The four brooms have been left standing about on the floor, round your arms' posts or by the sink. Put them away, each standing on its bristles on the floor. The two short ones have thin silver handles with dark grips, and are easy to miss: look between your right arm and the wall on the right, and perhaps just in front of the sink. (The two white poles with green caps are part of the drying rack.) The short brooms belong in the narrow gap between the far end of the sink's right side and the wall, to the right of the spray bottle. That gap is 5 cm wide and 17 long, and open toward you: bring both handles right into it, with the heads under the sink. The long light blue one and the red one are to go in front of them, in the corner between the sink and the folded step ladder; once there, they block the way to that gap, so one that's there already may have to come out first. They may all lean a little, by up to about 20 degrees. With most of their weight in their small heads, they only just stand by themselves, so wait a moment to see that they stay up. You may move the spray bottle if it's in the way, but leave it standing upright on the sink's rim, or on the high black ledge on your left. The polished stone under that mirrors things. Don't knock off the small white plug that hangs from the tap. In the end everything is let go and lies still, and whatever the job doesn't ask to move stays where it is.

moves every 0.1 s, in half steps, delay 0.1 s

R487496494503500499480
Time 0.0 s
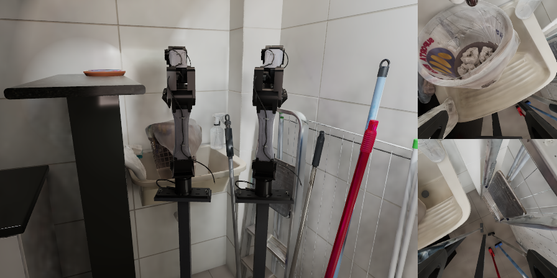C515 R567546555503588547600500494092 L468546558501589545600501495092

R476494491505500498480
R446486474512498497489
R421472461521498497500
R412462452530500497500
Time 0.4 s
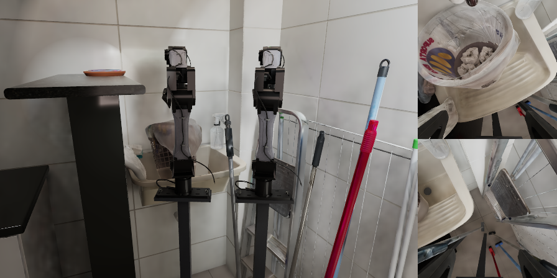C515 R561547553501588548600500498073 L468546558501589545600501495092

R419460451534504498500
R434470458530508501500
R443476466530510503500
R456482472530510503500
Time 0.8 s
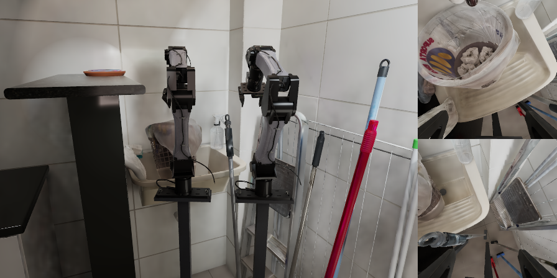C515 R545542544497581559600498506073 L468546558501589545600501495092

R461482475530510503500
R468482478531512506500
R469482481532512506500
R472490484534512507500
